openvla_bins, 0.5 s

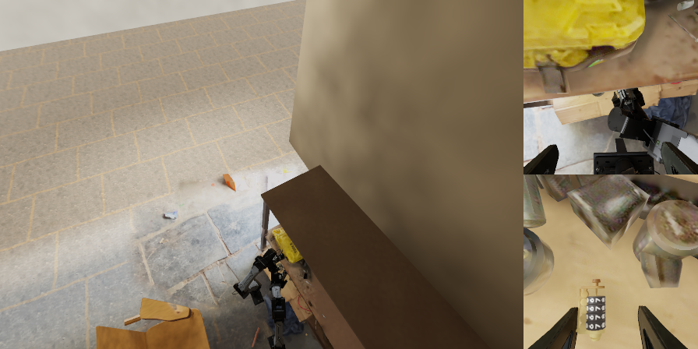R 184 878 2092, 48 8 88, 74 49 -45, 54. L 99 655 1820, 46 36 81, 39 73 -55, 92. Camera 2218, 0 -60 -80

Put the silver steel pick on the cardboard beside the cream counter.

119 127 107 129 128 128 164 128 128 128 128 128 128 255
